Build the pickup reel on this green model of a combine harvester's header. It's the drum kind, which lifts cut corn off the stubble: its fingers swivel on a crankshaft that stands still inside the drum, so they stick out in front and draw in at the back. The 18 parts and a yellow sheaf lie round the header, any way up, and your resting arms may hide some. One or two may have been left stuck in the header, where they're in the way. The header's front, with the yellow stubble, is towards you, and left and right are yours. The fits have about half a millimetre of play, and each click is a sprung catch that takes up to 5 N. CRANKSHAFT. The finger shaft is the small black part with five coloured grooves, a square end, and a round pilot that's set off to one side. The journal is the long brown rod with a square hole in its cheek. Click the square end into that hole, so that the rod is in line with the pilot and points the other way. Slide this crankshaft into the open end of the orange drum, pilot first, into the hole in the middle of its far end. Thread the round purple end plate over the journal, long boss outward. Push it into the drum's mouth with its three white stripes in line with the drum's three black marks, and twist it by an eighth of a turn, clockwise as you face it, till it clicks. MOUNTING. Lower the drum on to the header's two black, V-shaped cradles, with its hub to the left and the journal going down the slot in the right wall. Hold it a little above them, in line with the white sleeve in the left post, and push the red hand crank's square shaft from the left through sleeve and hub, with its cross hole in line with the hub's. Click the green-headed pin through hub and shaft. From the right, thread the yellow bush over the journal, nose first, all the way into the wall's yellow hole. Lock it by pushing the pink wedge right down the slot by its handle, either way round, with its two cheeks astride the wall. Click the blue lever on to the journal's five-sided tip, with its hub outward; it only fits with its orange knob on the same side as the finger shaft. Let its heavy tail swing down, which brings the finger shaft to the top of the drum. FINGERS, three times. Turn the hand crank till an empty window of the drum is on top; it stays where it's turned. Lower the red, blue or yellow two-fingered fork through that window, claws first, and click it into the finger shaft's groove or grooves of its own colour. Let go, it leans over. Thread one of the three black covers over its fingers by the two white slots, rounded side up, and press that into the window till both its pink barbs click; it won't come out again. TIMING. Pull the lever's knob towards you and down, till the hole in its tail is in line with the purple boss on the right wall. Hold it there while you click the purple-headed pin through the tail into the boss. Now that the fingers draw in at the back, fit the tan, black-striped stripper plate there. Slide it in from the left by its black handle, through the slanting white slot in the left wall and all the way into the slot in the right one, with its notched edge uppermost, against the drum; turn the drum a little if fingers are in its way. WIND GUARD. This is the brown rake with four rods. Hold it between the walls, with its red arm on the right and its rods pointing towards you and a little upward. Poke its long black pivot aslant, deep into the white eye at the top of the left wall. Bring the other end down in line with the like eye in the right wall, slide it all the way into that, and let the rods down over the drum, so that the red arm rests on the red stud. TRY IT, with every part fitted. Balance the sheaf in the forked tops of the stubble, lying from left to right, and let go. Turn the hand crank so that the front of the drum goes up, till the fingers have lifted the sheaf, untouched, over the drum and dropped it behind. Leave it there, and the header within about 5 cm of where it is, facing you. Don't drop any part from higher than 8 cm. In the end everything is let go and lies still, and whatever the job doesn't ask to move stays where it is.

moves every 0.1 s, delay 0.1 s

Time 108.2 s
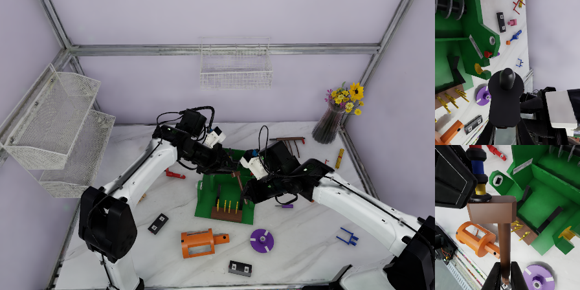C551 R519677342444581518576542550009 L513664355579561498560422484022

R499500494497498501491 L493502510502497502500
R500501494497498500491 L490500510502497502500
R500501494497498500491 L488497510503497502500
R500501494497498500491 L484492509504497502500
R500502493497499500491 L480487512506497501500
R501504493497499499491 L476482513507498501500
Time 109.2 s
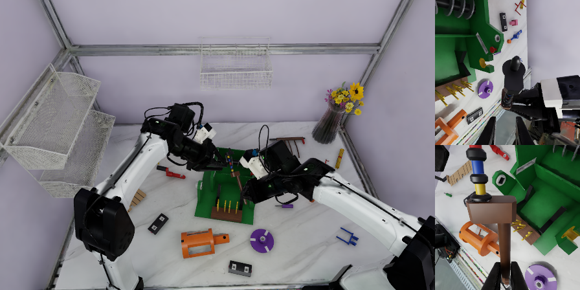C551 R519677341442580516575544550009 L505659356579562497561422488022

R501502499 L494495507507499502500
L495494509507499501500
L495494509507499501500
L495494509507498501500
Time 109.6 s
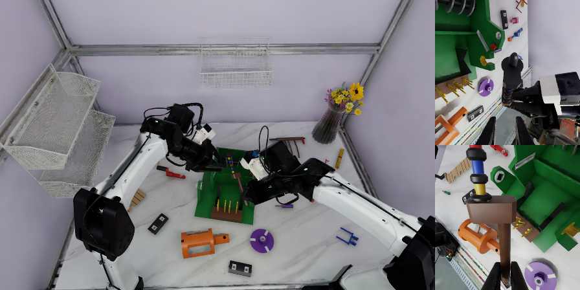C551 R520677340443581515575544549009 L505659355578562496561422487022

L495496508506498501500
L496498506505498501500
L498498504504499501500
L499498502
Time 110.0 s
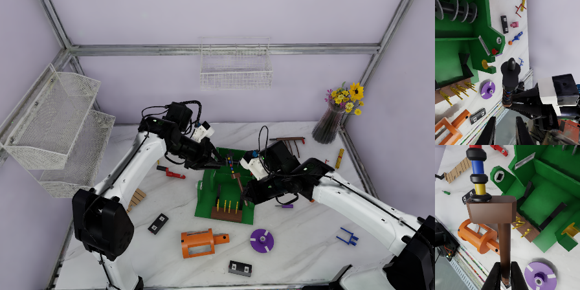C551 R519677340443581515575544549009 L504658357578562500562423484022

hold
hold
hold
hold
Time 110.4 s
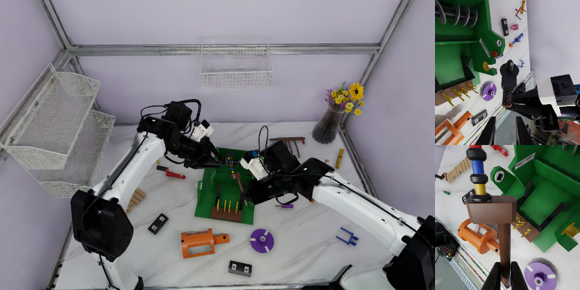C551 R519677340443581515575544549009 L504658357578563501562423484022

hold
R501493501
R502486502501500499491
R512483512504498494491
R524486520507497489491
R536495526508496484491
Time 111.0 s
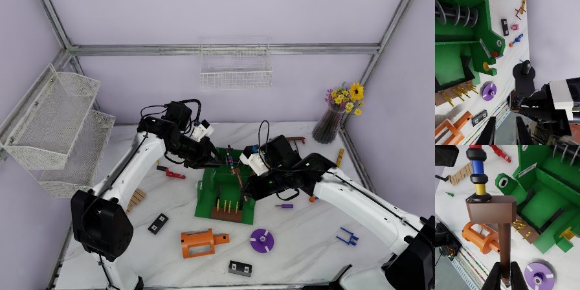C551 R520672343443581517575542552009 L504658357578563501562423484022

R543502525507494480491
R540506519506493480491
R541505517505492480491
R543505515504491479491
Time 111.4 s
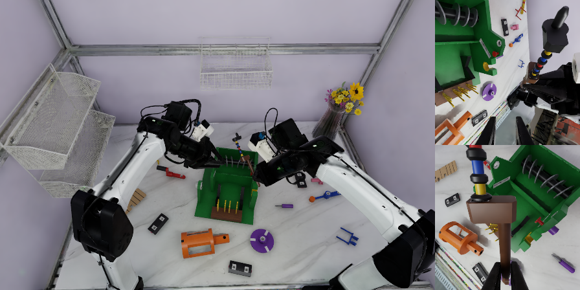C551 R530669353454586522577526558009 L504658357578563501562423484022

R541504514503491480491
R544504512502490480491
R546504509500489479491
R544504507499490481491
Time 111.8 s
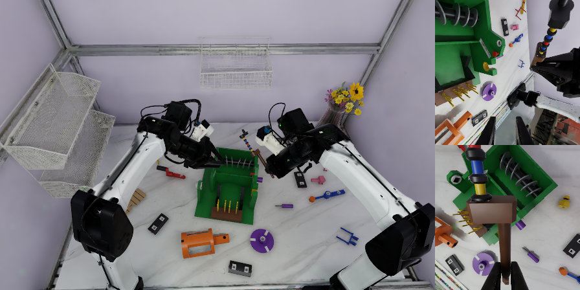C551 R543669360469592524574508566009 L504658357578563501562423484022

R546503506498489480491
R548503502496488480491
R545503501496489481491
R546505499494488481491
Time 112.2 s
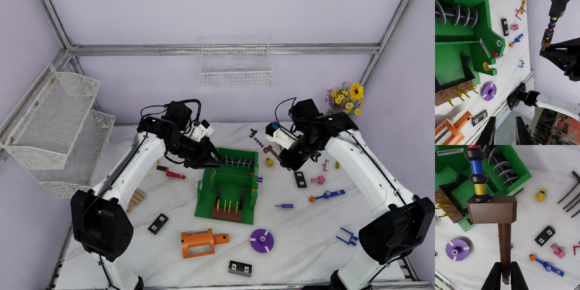C551 R554668365480595523569497572009 L504658357578563501562423484022

R548508496492486481491
R544508496491487483491
R540520495490488485491
R534530495490489486491
